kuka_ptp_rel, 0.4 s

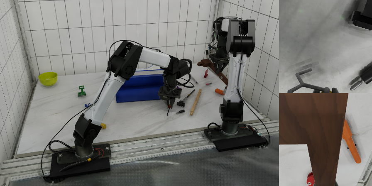R joints -17 101 91 -79 0 -25, 308 -400 147, 0 0 -100, 14 -99 0, 12. L joints -63 130 106 -58 -3 -33, 218 -113 34, 10 -10 -99, -51 -86 4, 11. Camera -759 259 685, 85 -19 -49, -22 -98 0

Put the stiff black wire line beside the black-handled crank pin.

R: GRIP(0.0)
L: PTP_REL {A1 0.01, A2 -0.24, A3 -0.30, A4 0.18, A5 0.00, A6 0.02}
L: GRIP(0.0)
